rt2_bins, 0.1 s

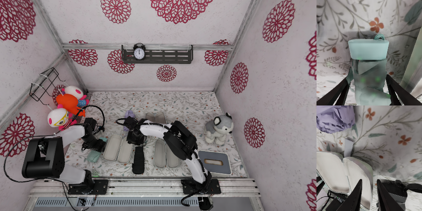R 245 93 34, 2 35 -94, -7 -93 -35, 32. L 212 318 20, -1 0 -100, -24 -97 0, 79. Camera -140 -68 862, 65 -1 -76, 0 -100 0

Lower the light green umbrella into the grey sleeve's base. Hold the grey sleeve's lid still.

0 128 128 128 128 128 128 171 128 128 128 128 128 128 42
